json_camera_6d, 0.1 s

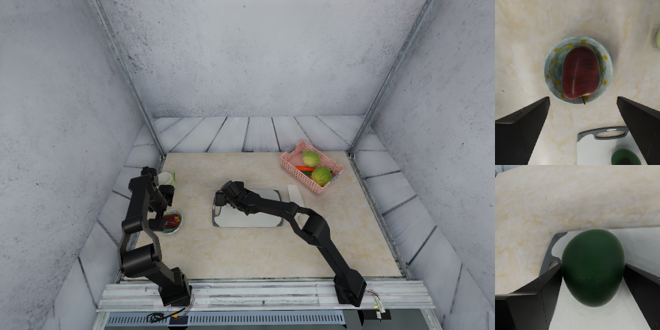R -75 159 990, -29 1 96, 95 9 29, 61. L -336 206 850, 1 59 81, 2 -81 59, 77. Camera 902, -1 -66 -76
{"right": {"position": [-0.075, 0.159, 0.990], "rotation": [0.083, -0.996, 0.031, 0.952, 0.089, 0.292], "gripper": 0.061}, "left": {"position": [-0.336, 0.206, 0.850], "rotation": [-1.000, -0.008, 0.015, 0.015, -0.808, 0.589], "gripper": 0.077}}

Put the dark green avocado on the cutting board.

{"right": {"position": [-0.076, 0.159, 0.992], "rotation": [0.089, -0.996, 0.026, 0.950, 0.092, 0.299], "gripper": 0.051}, "left": {"position": [-0.336, 0.205, 0.850], "rotation": [-1.000, -0.008, 0.015, 0.015, -0.808, 0.589], "gripper": 0.078}}
